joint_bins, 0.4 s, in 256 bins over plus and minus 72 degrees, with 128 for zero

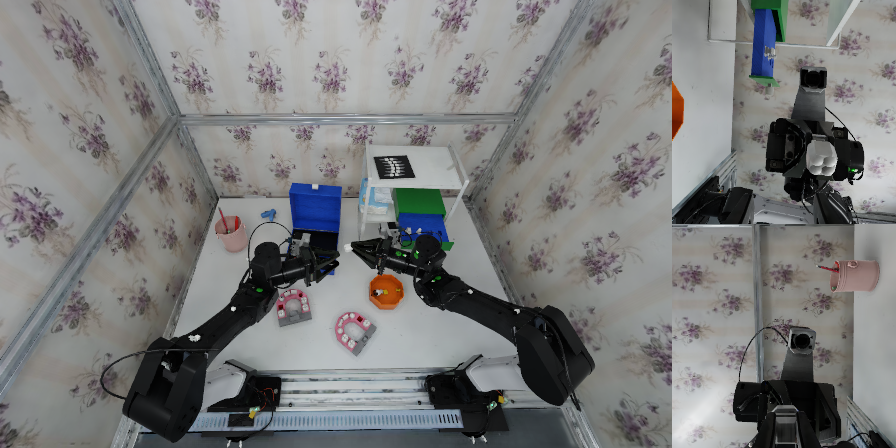R joints 31 80 42 37 -37 91, 300 -3 273, 37 93 -1, -2 -1 -100, 13. L joints -22 71 34 30 48 -90, 275 55 250, 33 -94 -7, 8 -5 100, 35. Camera -119 65 882, 63 -2 -77, -1 -100 1

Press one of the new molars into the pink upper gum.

128 128 128 128 128 128 20 128 128 128 129 128 128 99
